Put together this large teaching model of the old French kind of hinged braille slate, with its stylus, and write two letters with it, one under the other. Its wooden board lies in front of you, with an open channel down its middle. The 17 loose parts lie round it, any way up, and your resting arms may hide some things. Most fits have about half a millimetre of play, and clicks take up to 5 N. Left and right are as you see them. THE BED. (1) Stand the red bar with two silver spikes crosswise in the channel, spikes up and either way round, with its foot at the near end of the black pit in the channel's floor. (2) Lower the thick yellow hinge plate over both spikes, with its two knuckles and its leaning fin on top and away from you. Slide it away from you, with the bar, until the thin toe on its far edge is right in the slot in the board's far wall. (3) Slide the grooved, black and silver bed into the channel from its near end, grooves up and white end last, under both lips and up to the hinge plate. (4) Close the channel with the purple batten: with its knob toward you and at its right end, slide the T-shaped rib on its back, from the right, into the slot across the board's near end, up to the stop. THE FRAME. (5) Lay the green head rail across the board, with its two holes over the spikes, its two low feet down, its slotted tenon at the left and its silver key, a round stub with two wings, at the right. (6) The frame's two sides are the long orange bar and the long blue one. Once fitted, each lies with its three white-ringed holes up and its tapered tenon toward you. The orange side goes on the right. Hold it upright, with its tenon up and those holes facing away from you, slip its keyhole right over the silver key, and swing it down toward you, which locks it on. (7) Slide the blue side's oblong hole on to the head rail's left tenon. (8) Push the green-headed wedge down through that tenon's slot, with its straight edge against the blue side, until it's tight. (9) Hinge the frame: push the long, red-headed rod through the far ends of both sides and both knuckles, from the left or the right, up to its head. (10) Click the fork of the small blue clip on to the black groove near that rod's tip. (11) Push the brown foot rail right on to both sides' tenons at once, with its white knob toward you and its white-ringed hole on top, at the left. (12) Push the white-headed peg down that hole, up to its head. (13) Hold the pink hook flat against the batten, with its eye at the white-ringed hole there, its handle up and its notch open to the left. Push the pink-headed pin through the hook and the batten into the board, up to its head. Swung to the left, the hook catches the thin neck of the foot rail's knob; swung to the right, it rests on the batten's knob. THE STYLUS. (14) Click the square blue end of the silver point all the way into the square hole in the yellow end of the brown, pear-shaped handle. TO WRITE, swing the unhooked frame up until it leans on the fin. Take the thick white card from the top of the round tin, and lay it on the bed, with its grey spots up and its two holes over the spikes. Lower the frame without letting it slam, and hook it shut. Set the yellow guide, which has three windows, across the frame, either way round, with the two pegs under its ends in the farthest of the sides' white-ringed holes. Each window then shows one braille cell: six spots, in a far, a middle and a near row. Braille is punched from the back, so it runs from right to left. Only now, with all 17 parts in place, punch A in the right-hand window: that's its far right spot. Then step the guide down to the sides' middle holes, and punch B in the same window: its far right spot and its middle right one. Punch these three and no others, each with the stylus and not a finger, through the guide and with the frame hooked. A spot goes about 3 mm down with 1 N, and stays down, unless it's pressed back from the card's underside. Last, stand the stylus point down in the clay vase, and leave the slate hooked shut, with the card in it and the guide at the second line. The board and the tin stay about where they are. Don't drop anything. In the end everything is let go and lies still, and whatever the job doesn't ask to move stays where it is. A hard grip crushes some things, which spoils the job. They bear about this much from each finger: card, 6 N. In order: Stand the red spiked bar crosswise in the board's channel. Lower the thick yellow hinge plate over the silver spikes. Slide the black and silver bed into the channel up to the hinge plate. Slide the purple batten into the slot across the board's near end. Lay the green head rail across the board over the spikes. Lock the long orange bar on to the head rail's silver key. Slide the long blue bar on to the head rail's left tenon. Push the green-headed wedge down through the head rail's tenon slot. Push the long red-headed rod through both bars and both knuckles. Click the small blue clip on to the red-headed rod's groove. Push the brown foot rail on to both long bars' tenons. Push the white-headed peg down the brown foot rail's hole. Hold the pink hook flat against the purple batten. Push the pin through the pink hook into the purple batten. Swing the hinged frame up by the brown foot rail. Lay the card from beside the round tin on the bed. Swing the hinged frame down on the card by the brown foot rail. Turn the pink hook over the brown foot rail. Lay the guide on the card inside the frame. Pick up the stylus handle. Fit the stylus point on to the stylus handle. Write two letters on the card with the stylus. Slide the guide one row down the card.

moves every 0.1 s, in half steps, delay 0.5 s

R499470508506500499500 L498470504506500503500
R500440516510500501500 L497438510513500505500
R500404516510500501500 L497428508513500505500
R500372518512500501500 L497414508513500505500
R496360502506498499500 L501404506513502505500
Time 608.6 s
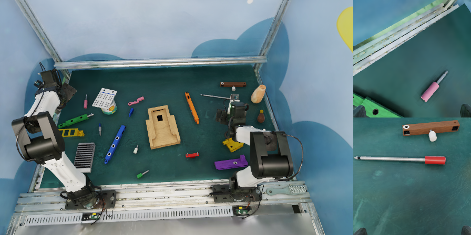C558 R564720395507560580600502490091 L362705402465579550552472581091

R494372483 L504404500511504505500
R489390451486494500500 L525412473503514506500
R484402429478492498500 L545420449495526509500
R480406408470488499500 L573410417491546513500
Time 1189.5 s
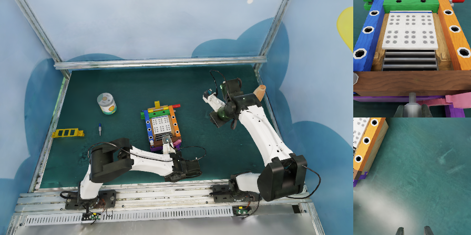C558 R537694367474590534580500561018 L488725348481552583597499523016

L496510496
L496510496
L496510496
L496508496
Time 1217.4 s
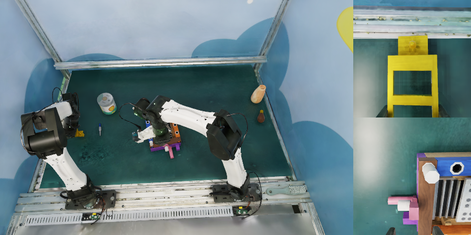C558 R481714348499600500479500598035 L364732368451587496492500600043

L500494504
L500494504
L500494504
L500494504
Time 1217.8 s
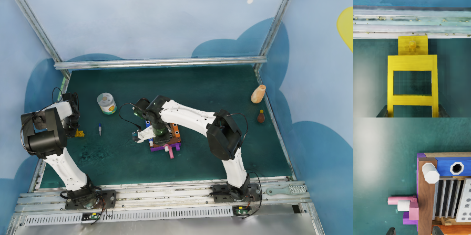C558 R481714348499600500479500598035 L364732368451587496492500600043

L500494504
L500494504
L501494506
L501494506
L501494506
L499494506
L499494506
L501494506
L501494506
L501494506
L501494506
L499494506
L499494506
L501494506
L501496506
L501494506
L501494506
L500494504
L500496504
L500496504
R491492511501502508500 L499480508506500501490
R484486520502504518500 L497464512508500501490
R467472544504506540500 L504446516510502501490
R455458565507508560500 L510432519512504499490
R447444588513506579500 L536418532519508490490
R439436599518502591500 L561410543526512481490
R439426605527496596500 L602406565536522466490
R442414607535490599500 L633404578543528455490
R455400600545486596500 L659410587548534444490
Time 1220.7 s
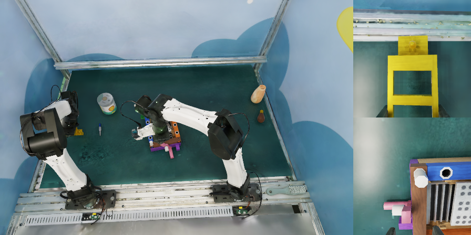C558 R479713352489599500481498598035 L363728369450587497492498600043

R466386594555482593500 L671414590551538438490
R485374582562478588500 L682416580549540434490
R498368573570476583500 L689410573549544432490
R516370555575474576500 L696398563549548432490
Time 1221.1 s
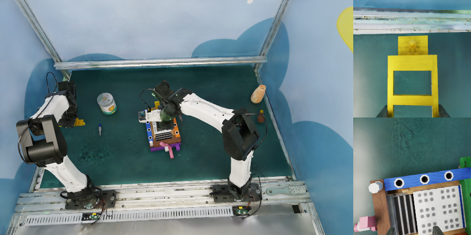C558 R476707366454588507491487599035 L371714376457589513499485599043

R529372539580474570500 L699388554551550430490
R538380520585474559500 L701380536548554428490
R547386505588474553500 L702374522546558428490
R547406491587474543500 L699370500544564429490
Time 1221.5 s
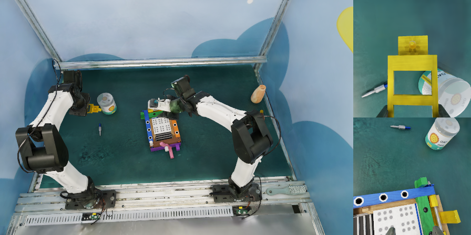C558 R476697379424562520498467594035 L395702387486592537510464593043

R548424481585476537500 L699366482544568427490
R536444476572480528500 L694370454542574427490
R524458477561484521500 L689380431538580427490
R500468484546488515500 L667408411533580432490
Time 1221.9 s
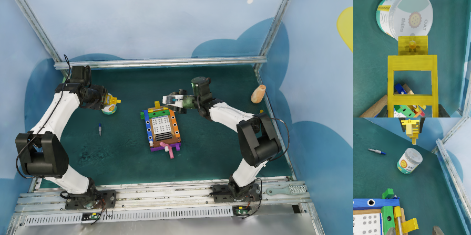C558 R483687386409530527505442581035 L422692392523583551517445581043

R487482493531494509500 L648426403529578436490
R482490500519498506500 L608448418525564449490
R480494502513500505500 L577454435524550459490
R480496504510500503500 L546466461519534470490
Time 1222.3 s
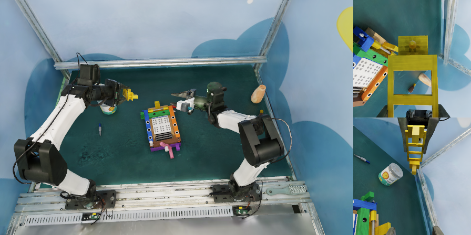C558 R491681384403507524509421561035 L449678389561562550520427565043

R485496508508502503500 L530478477510524479490
R489498509506502501500 L520476484508518483490
R491498511504504502500 L519476488508514485490
R493498511 L517478488507514487490
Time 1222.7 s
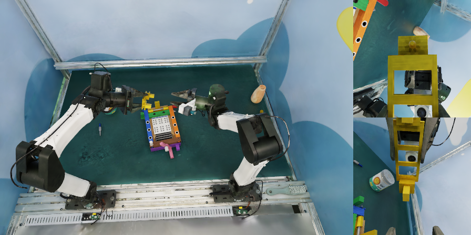C558 R491678382402500521510414550035 L469675377586541530520419555043

R493498511 L515482488507512489490
R493498511 L515484488507512489490
R493498511 L515484488507512489490
R493498511 L515484488507512489490
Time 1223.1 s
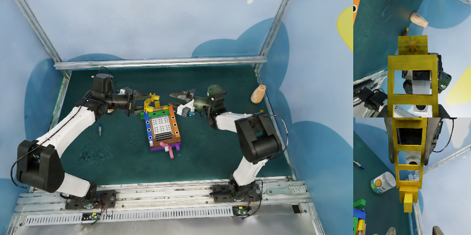C558 R489679381402500519509414550035 L472674375590536525519417552043

R495496511 L515484488507512489490
R497490508 L513484489505512489490
R498486504 L515484488505512489490
R498488502 L513486490505510491490
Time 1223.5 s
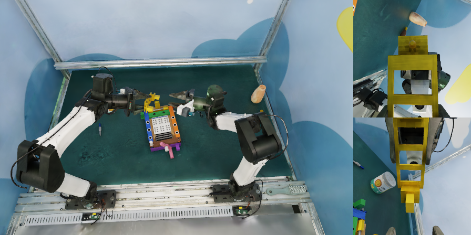C558 R489679381402500519510414550035 L472674375590535525518416551043

R498488502 L511486493505510491490
R498488502 L511488493505510491490
R498488502 L511488493505510491490
R500490502 L511488493505508491490
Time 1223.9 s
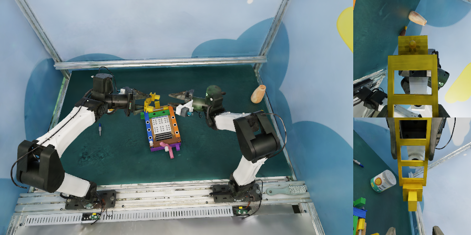C558 R488680382402501521510414550035 L472673375591534524518416551043

R498490502 L509490493505508493490
R500492500 L509490493505508493490
R500492500 L509490493505508493490
R500494500 L509490493503508494490
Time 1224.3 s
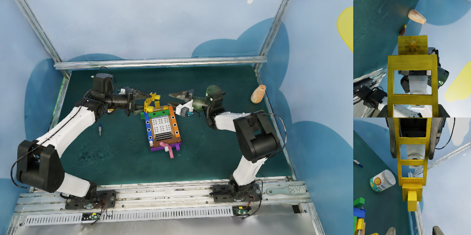C558 R488680382402500521510414550035 L473673374591534524518416551043

R500494500 L509490493503508494490
R500494500 L509490493503508494490
R500494500 L509490493503508494490
R500494500 L509490493503508494490
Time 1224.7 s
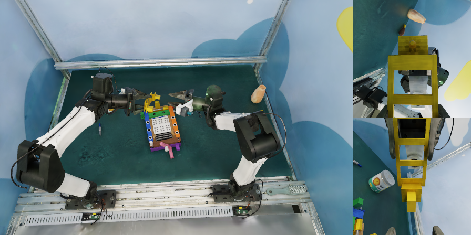C558 R488679383402500521511414550035 L473673374591533524518416550043

R500494500 L509490495503508494490
R500494500 L508494495504506496490
R500496500 L506498497
L504500500
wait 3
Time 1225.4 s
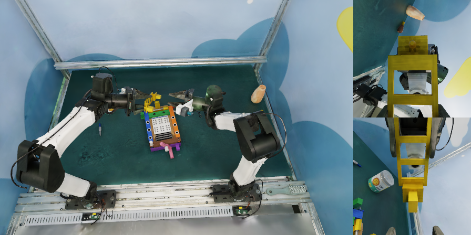C558 R488679383402500521511413549035 L473672374593531522517415549043

R494498501 L500502500500500500490
R490498503498498500500 L496500502498498500490
R481500506498496502500
R475506509496496502500
R473510507494496501500
R473508507492498501500
R477502507
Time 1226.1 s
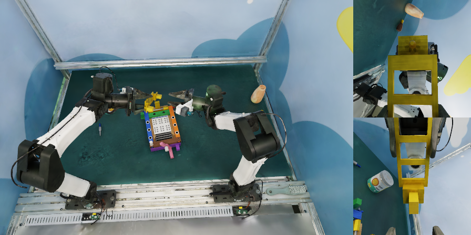C558 R488678383402499521511413548035 L474671374593530521517414548043

R479506508494500501500
R485508508494502499500
R487508508494502499500
R487508508494502499500
